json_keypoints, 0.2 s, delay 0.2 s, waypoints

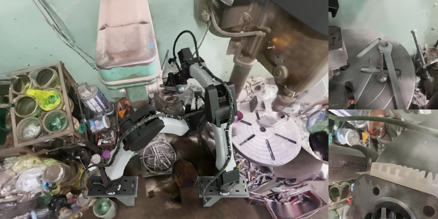R 485 -9 67, 22 56 -79, 42 -79 -44, 22. L 376 -139 47, 93 -7 -36, -8 -100 -1, 49. Camera -184 -11 817, 56 3 -83, 1 -100 -3
{"right": {"points": [458.2, -76.3, 162.0, 476.3, 7.8, 75.8, 493.9, -25.1, 57.5]}, "left": {"points": [264.3, -131.2, 89.2, 373.5, -173.9, 46.2, 378.8, -104.8, 47.0]}}

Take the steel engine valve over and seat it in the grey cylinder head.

{"right": {"points": [460.8, -76.6, 161.0, 476.3, 11.3, 76.9, 497.3, -28.9, 54.1]}, "left": {"points": [264.3, -131.7, 89.4, 373.7, -174.7, 47.1, 378.8, -105.0, 46.9]}}
